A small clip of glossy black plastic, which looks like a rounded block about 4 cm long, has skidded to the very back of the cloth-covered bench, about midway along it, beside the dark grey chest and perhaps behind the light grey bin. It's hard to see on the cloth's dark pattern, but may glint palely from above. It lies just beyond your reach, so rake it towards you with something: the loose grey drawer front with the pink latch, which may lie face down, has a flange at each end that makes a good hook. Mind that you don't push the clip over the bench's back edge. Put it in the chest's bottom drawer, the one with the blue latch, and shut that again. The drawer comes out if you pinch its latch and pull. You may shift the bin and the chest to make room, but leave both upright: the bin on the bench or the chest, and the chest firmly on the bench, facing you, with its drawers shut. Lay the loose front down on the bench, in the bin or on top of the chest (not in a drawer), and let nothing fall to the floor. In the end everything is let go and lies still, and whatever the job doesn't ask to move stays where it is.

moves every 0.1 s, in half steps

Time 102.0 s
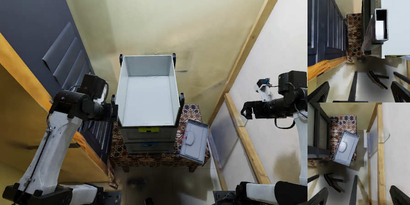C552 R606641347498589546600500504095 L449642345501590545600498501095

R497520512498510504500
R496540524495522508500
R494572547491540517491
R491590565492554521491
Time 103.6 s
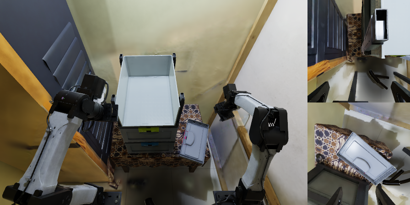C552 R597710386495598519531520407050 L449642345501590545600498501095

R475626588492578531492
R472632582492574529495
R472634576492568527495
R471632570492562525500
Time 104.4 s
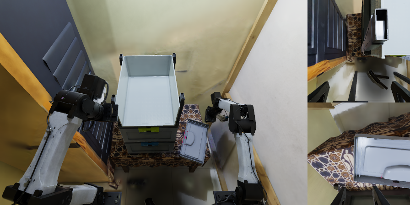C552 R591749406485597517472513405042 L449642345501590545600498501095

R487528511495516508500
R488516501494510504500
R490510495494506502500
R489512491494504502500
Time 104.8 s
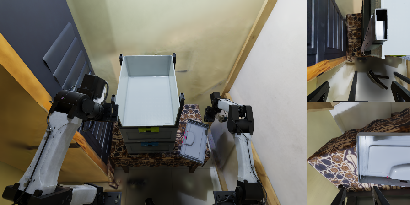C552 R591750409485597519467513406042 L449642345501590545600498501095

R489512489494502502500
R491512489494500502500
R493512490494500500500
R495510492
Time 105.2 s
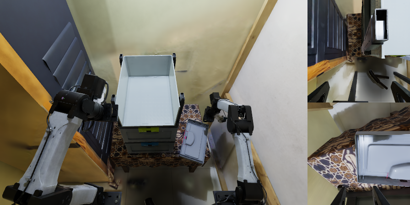C552 R590751408484597518466512407042 L449642345501590545600498501095

R498506494
R500500496
hold
hold
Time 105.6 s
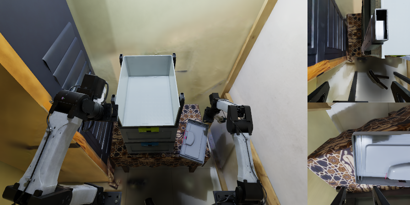C552 R589752408484597516466510406042 L449642345501590545600498501095

hold
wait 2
R495520508502500502500
R489542515
R482568523502498504500
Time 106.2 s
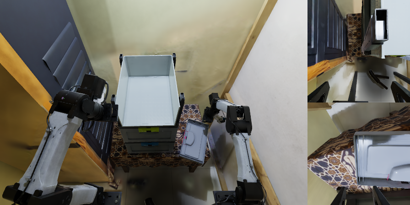C552 R589754409484597517466511406042 L449642345501590545600498501095

R476586524502498506500
R476580522502498506500
R477568520
R484548521
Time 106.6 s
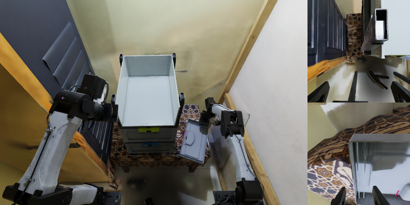C552 R586768412482597517467510406042 L449642345501590545600498501095

R488538521
R489532511
R490532503
R494524496
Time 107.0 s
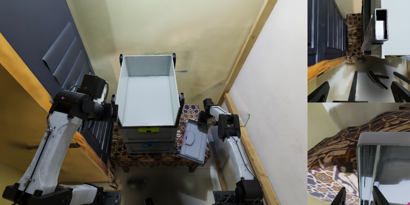C552 R585773415481596519467512406042 L449642345501590545600498501095

R496514496
R498506496
hold
hold
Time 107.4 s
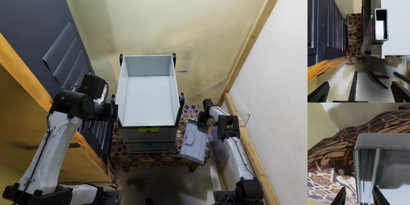C552 R584774414481596518467511406042 L449642345501590545600498501095

R498504498
R498502498
R498502498
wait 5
R500502498500500500460
R500502498500500500460
R500502498500500500481
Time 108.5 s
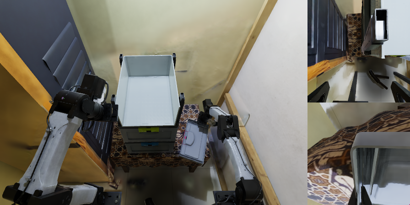C552 R584774414481597518467511406008 L449642345501590545600498501095

R502502498500500500494
R502502498500500500494
R502502498500500500494
hold
hold
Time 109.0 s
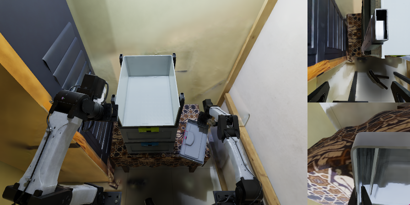C552 R584774414481597518467510406008 L449642345501590545600498501095

hold
hold
R502476500
R502452498
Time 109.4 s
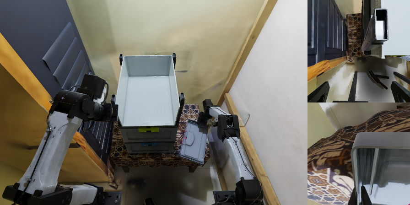C552 R584774413480597516467509406008 L449642345501590545600498501095

R502414500
R503376514506500498494
R502334528516498495494
R501306536523496492495
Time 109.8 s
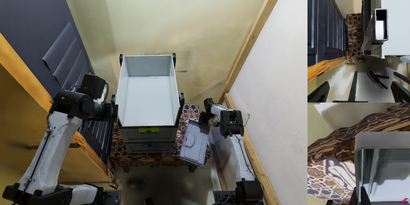C552 R584765408481597513466506406006 L449642345501590545600498501095

R493282535539492485495
R487270537553488480495
R481272538562484475495
R480276552570482475495
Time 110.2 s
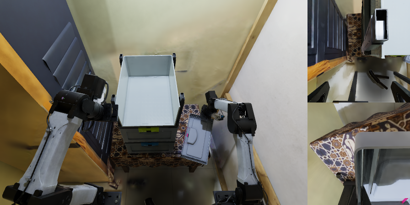C552 R581738406487595528473524407006 L449642345501590545600498501095

R481286562576484476495
R481292566579484478495
R479294570579486482495
R478290574581484484495
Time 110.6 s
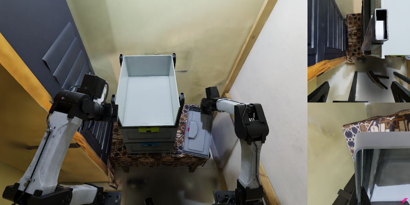C552 R577716409491584553484552416006 L449642345501590545600498501095

R474286576583484486495
R472284576585484486495
R468290579587484487495
R466296579589486489495
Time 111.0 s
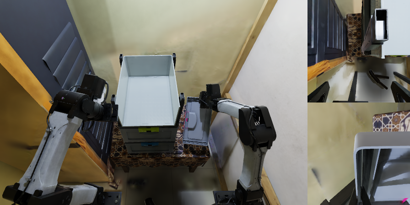C552 R572699417489565575494575434006 L449642345501590545600498501095

R464308581592486493495
R462310583594486495495
R458312585596486497495
R456324586596484497495
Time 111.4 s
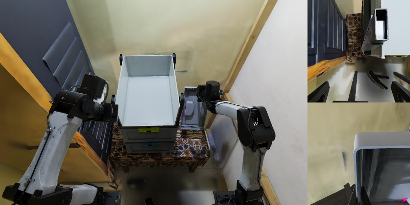C552 R567686425485542590498590457006 L449642345501590545600498501095

R454364586594484499495
R454388588594484499495
R460410585594486501495
R468422581594486503495
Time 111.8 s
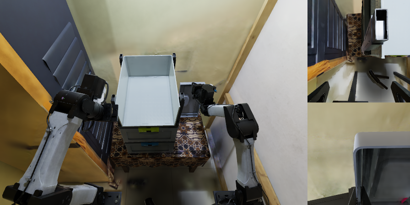C552 R561689440478513597501599487006 L449642345501590545600498501095

R476412560585490504495
R483400539575492504495
R493378519562496503495
R497360510554498502495
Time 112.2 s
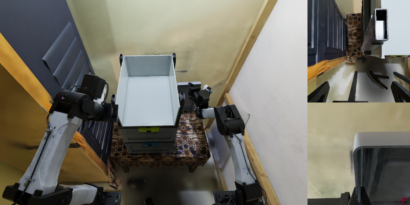C552 R558695446475496597500600504006 L449642345501590545600498501095

R500364504546498503495
R502380502540498501495
R502388504536498501495
R502390504536500501495
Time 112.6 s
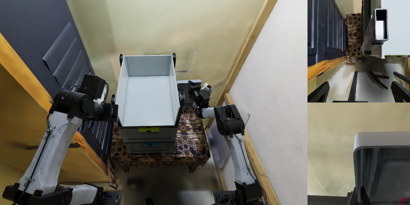C552 R557690447474490596500600510006 L449642345501590545600498501095

R500400502532500502495
R500424498526500500495
R502452496516500501495
R502470496508500499495
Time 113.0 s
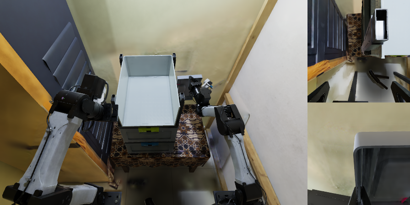C552 R557681448474480594500598521006 L449642345501590545600498501095

R502480498
R502484500
R502486500
R502486500
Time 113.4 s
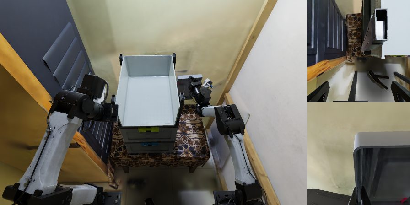C552 R557681447473479594500598522006 L449642345501590545600498501095

R502486500
R502488500
R502496500
R502506500
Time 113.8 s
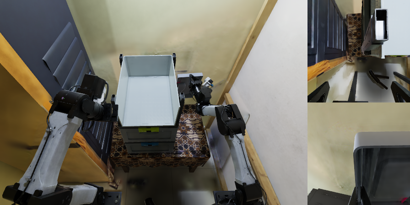C552 R557677447474477594499597524006 L449642345501590545600498501095

R502514502
R502514502
R502514502
R505530510
R507546517
R512562525
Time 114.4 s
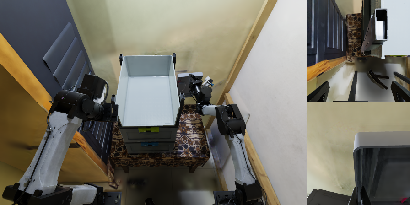C552 R557676448473476593499597525006 L449642345501590545600498501095

R514584531
R514612529492500499495
R514616527492502501495
R513600517
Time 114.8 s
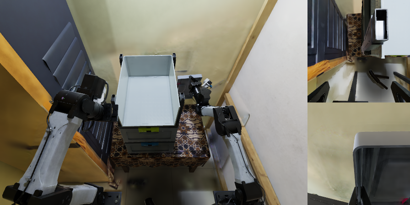C552 R559686452473478594500597523006 L449642345501590545600498501095

R511582509
R508570503
R506566502
R506568500
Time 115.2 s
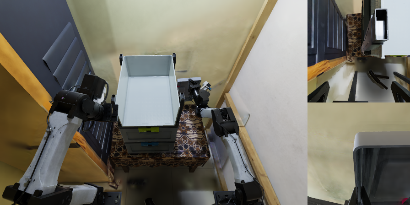C552 R559693453473479594500598521006 L449642345501590545600498501095

R506570498
R508568495
R508564495
R508550495
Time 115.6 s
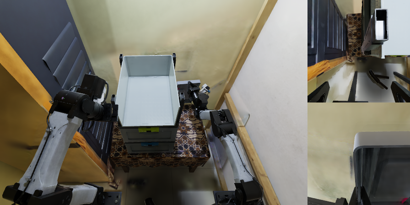C552 R559699453473480594500598521006 L449642345501590545600498501095

R508540495
R508532495
R508530495
R508526495
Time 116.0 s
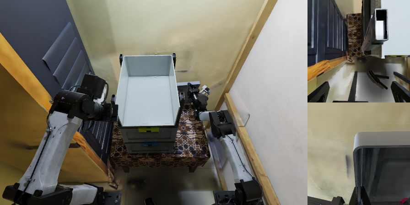C552 R559702453473479594499598522006 L449642345501590545600498501095

R506516496
R504506500
R500504500
R500504500
